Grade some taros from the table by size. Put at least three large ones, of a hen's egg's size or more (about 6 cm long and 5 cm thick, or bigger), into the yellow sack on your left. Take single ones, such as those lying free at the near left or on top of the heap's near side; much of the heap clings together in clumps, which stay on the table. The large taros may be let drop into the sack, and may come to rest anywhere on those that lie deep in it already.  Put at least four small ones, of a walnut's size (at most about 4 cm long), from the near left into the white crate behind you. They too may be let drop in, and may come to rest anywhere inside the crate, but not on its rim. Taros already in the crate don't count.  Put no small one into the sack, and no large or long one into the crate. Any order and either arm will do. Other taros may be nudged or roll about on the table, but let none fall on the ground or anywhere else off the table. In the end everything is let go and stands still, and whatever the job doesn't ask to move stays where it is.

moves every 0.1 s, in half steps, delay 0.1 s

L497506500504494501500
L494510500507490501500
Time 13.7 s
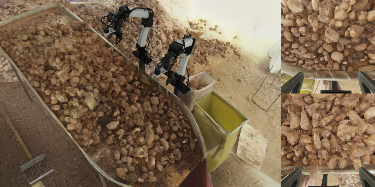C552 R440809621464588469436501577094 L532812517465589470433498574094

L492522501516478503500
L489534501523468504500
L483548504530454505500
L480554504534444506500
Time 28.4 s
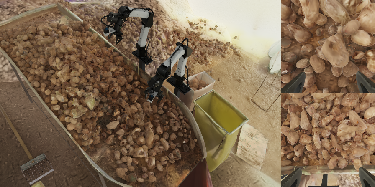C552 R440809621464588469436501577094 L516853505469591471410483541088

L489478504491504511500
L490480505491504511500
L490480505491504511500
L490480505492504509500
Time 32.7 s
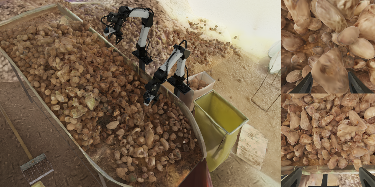C552 R440809621464588469436501577094 L511858502467590470411481543060

L648402430505476486490
L665436439511476481490
L665456451516480479490
L663480462520482480490
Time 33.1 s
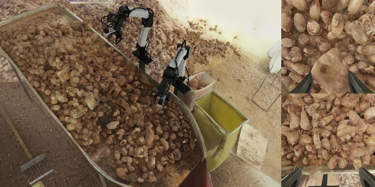C552 R440809621464588469436501577094 L532844488475591466405484527060

L664492468524482481490
L666496477524482484490
L666494483522482487490
L667498494522482487490
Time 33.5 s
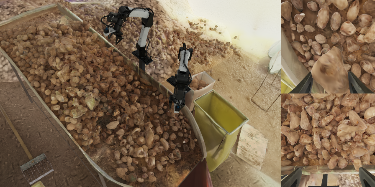C552 R440809621464588469436501577094 L559844479487595473401490511060

L665502503522484490490
L664510513522484490490
L664514522524484491490
L664518534522484493490
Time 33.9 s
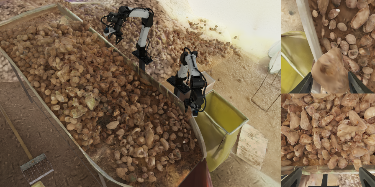C552 R440809621464588469436501577094 L586847476494598480400493497060

L663522539522484493490
L659528552522484493490
L658532559524484494490
L653538568522484496490
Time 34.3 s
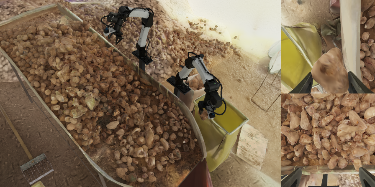C552 R440809621464588469436501577094 L612854479498599487401495483060

L648542574521484497490
L642550581520486499490
L639556581517486499490
L632562580513488498490
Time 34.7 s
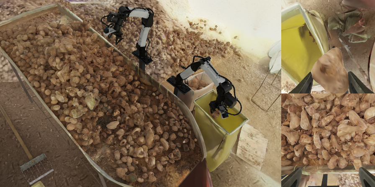C552 R440809621464588469436501577094 L635864490497600496404496471060

L626566581511488496490
L609568579508490497490
L595572580510492498490
L570568575510494501490
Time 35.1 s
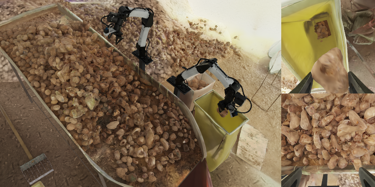C552 R440809621464588469436501577094 L654875500498600497408497462060

L554566569510496501490
L534548556509498502490
L523536547509500502490
L512522535509500502524
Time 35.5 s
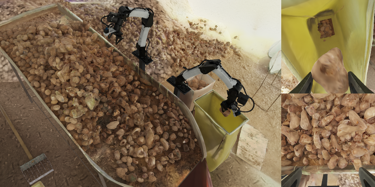C552 R440809621464588469436501577094 L663885507498600498409498458060

L506516529509500502524
L499512528510500504521
L496512531512500505500
L492512533510500506500
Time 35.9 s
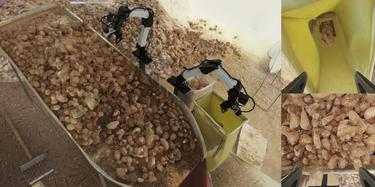C552 R440809621464588469436501577094 L665886507500600496409499459083

L492512533512500508500
L492510533512500508500
L492508530510498506500
L490506526510500506500
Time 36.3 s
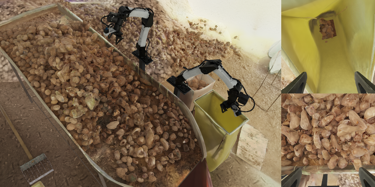C552 R440809621464588469436501577094 L665886509500600498409499459083

L490504518508500507500
L489504509506500505500
L493502505
hold
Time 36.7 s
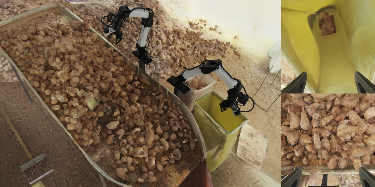C552 R440809621464588469436501577094 L664887511497600502409498459083

L500496497
L503496497
L504496495
L501496496
L503496497
L503496497
L503496497
L503496497
L503496497
L503496497
L503496497
L503498497
L503496497
L503496497
L494486489498504499500
L486476483498506499500
L465454470498514499500
L446430455498522499500
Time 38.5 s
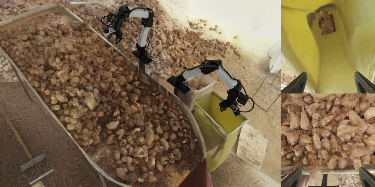C552 R440809621464588469436501577094 L663888511496600503409498459083

L418402442496532499500
L399380436494540498500
L378374439493548499500
L363380444494552500500
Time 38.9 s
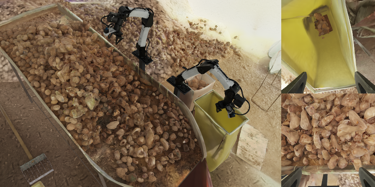C552 R440809621464588469436501577094 L651878502497600503403498474083

L348398455496556505500
L339410465498558509500
L331424480499560510460
L324432492499562513460
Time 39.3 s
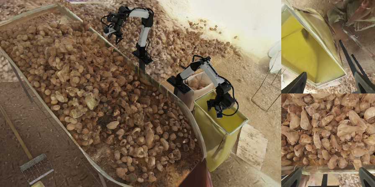C552 R440809621464588469436501577094 L628863492498600502400498504074

L321444508501566514468
L318454519502568515489
L318466535505570515494
L320472545505572515500
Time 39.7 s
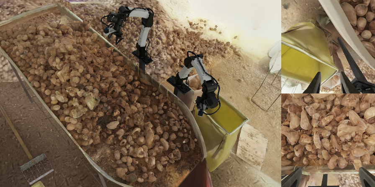C552 R440809621464588469436501577094 L601855489496600503408495538034

L324478559507574517500
L329480568505574518500
L335488582508576518500
L341492594508578518500
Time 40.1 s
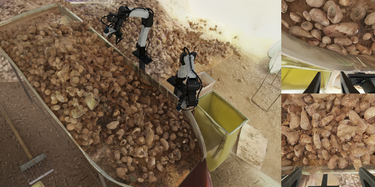C552 R440809621464588469436501577094 L573852494493599508430490570033

L351500606511580518500
L360506614512580516500
L375518625512580516500
L385528628514580515500
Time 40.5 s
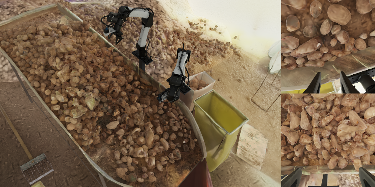C552 R440809621464588469436501577094 L548853508494599516466483593033

L405546621511572515500
L419558605507562517500
L446566577505544515500
L460566555502530515500
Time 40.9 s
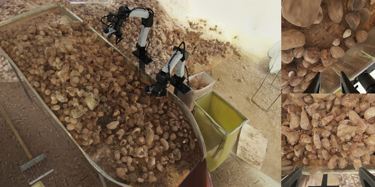C552 R440809621464588469436501577094 L534862528501596526503474596033

L471554530498518517500
L479544518498510514500
L481524510498506514500
L484510510499506513500
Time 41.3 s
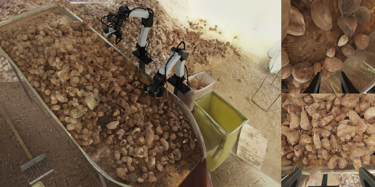C552 R440809621464588469436501577094 L531871533501596527512473596033

L488504511501504511500
L491502513502504510500
L492502515503504508500
L494500516503504508500
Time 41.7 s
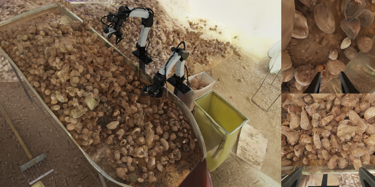C552 R440809621464588469436501577094 L530872532499597526512475596033

L494498513502504507500
L495496509500504506500
L496496502
hold
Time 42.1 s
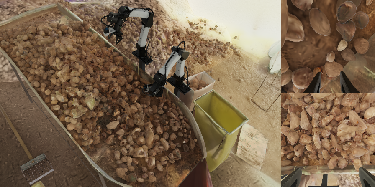C552 R440809621464588469436501577094 L529871534497596527515474595033

hold
hold
L500516506
L499530510
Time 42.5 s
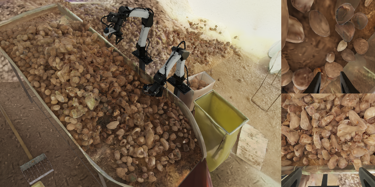C552 R440809621464588469436501577094 L529872534496596527515474595033

L498534511
L495532506
L493526499
L494526500
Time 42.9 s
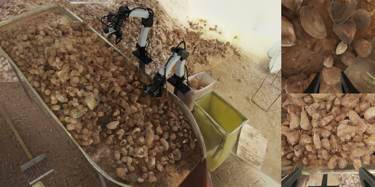C552 R440809621464588469436501577094 L530876536497596527517474595033

L494526500
L495526503
L495526503503494497500
L497526503503494497500
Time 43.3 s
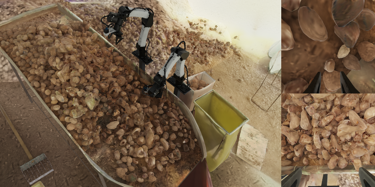C552 R440809621464588469436501577094 L529879536495597526518476595033

L499528504504494495500
L500530506502494494500
L499528504502494494500
L499526504504496495500
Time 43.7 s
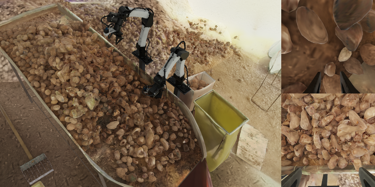C552 R440809621464588469436501577094 L529881537494597525518476596033

L500524503505494494500
L502524504505494494500
L502520504505496494500
L502518504504496493500
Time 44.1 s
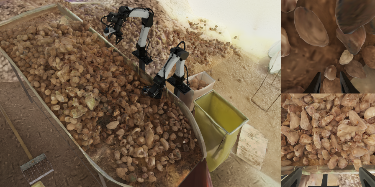C552 R440809621464588469436501577094 L528882537494597525518477596033

L503516503504496493500
L503516503504496493500
L504516501504494493500
L504512501502496494500
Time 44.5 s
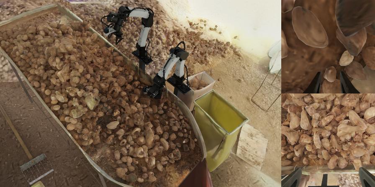C552 R440809621464588469436501577094 L528883537495597526517476595033

L503506500
hold
hold
L503500500501500498467
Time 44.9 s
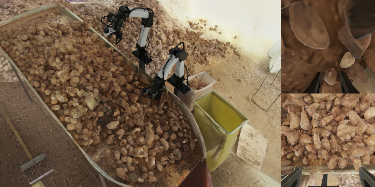C552 R440809621464588469436501577094 L529884538496596526515475595033

L503500500500500500467
L503500500500500500480
L503498500500500500480
L503500500500500500480
hold
L501484496
L501468493
L500434484
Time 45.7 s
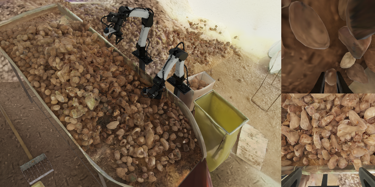C552 R440809621464588469436501577094 L529884538496596527515474595020

L501402477
L513366461497492500490
L531344455497484500490
L568354443498464496490
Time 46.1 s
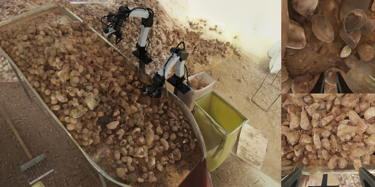C552 R440809621464588469436501577094 L527872532494597526512475596020

L601372437498446493490
L626408440501434490490
L631428447501428490490
L630444457499426492490
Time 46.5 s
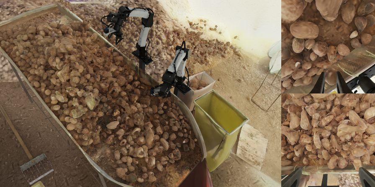C552 R440809621464588469436501577094 L541856519488597521482477596020

L628452463495424493490
L630460473494422492490
L630464478492422491490
L632470488492422491490
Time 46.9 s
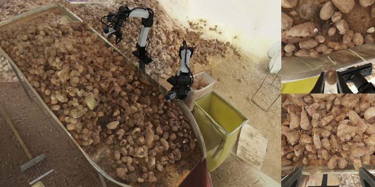C552 R440809621464588469436501577094 L563853512484597516443478579020

L633478497494422489490
L634484511494422489490
L633492521495422488490
L631500532495422488490
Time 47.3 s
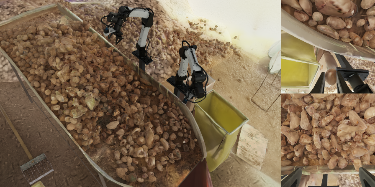C552 R440809621464588469436501577094 L586852512482598508414481547020

L629506535493422486490
L626512544495422485490
L625514551495422485490
L622520561496422483490
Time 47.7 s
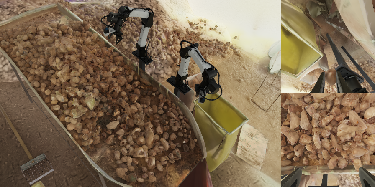C552 R440809621464588469436501577094 L606856520483599503402483505020

L618524569496420483490
L612530579497422482490
L609532585499422480490
L603536595500422482490
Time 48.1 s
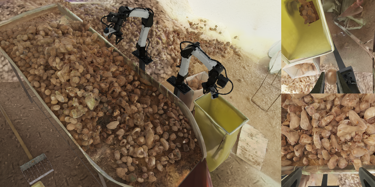C552 R440809621464588469436501577094 L623862533486599499409486462020

L598540601503420481490
L590548610503420484490
L582554616505422486490
L571560626506422487490
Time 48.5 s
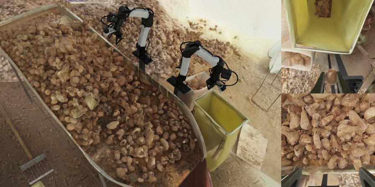C552 R440809621464588469436501577094 L635870552491600496433491426020

L564562630508420488490
L552564635508420488490
L545568640509420489490
L530574645511422491490
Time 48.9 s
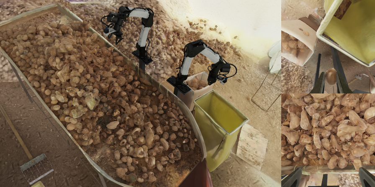C552 R440809621464588469436501577094 L641880573493600495472493404020

L521578649511422491490
L509584648515424492490
L501590647518428492490
L495600639522434493490
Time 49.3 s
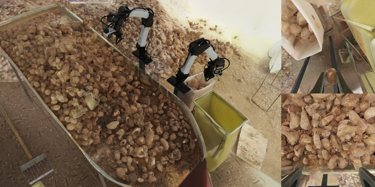C552 R440809621464588469436501577094 L640894595493600495514496401020

L489608637525438495490
L488612620528446498490
L489610607533454499490
L496596587533466499490
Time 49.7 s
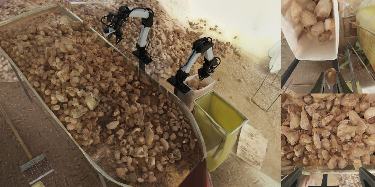C552 R440809621464588469436501577094 L634913612489599500545505411020

L499582574533474499490
L508556560530482497490
L512540553525488495490
L516520546521492494524
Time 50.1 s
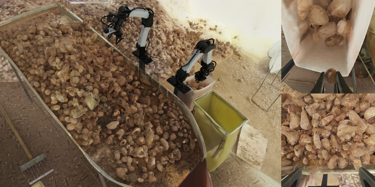C552 R440809621464588469436501577094 L630926618485599507554514417020

L517512539517494496524
L516504533514494496520
L515500529511494496500
L515498529511496496500
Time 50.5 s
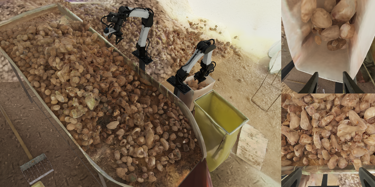C552 R440809621464588469436501577094 L630929620486598511556517419043

L516498527511496496500
L515498526510496495500
L511500523508496497500
L505500515
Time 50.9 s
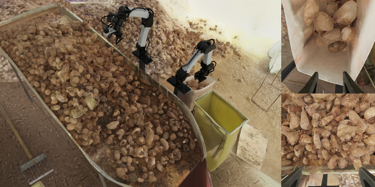C552 R440809621464588469436501577094 L632929622487598513557519420043

L502500507
hold
hold
hold
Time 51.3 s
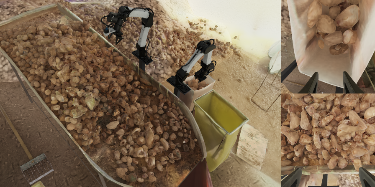C552 R440809621464588469436501577094 L632929623487598515558520421043

L504486495496504499500
L508472491494504498500
L516442479490510494500
L525412466484514491500
L539376441479520487500
L540360415475524486500
L533362377473530492500
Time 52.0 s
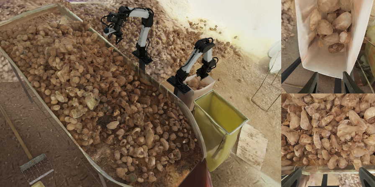C552 R440809621464588469436501577094 L637917622493599514556515419043

L523370355470532495500
L509382341472530502500
L502390334473526503500
L494394330478524504500
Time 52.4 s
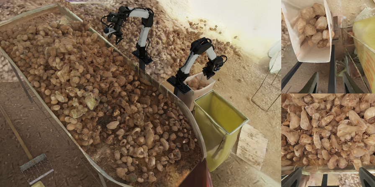C552 R440809621464588469436501577094 L645897604500600507541506409043

L493396332480522504500
L480398334483522504491
L471402336485520505491
L451404340488520505495
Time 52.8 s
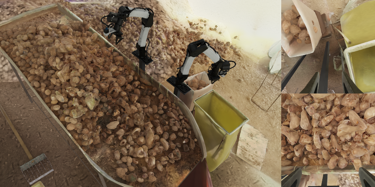C552 R440809621464588469436501577094 L647883578502600502525501403037

L440404344489520506500
L425406352489520506500
L414406358491520508500
L398410368489520509500
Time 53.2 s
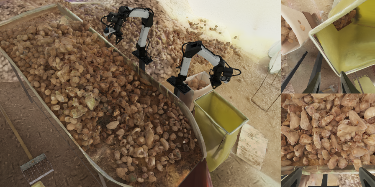C552 R440809621464588469436501577094 L642871553502600499509499400035

L387410374491522511500
L373414387491522511500
L364418394492524509500
L352424408492524509500
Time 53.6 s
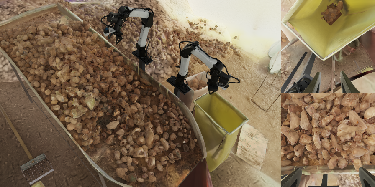C552 R440809621464588469436501577094 L628859530501600496491496400035

L344430420492524509500
L336438436492524512500
L332446449492524512500
L326458465494526510500
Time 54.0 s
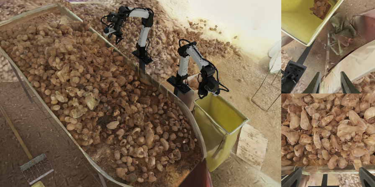C552 R440809621464588469436501577094 L605852514499600494471494404035

L323466478494526510500
L323476496494526510500
L326484510492524512500
L334508525492522512500
